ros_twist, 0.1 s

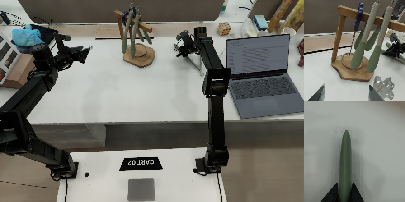R 648 -246 20, 55 37 -74, 57 -82 1, 15. L 464 229 244, 77 -60 -23, -54 -79 29, 46. Camera -138 -47 847, 48 -1 -88, -3 -100 0

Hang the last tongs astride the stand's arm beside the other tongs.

right_twist: {linear: {x: -0.013, y: 0.000, z: 0.079}, angular: {x: 0.00, y: 0.03, z: -0.01}}
right_gripper: {position: 0.000}
left_twist: {linear: {x: 0.000, y: 0.000, z: 0.000}, angular: {x: 0.00, y: 0.00, z: 0.00}}
left_gripper: {position: 0.046}
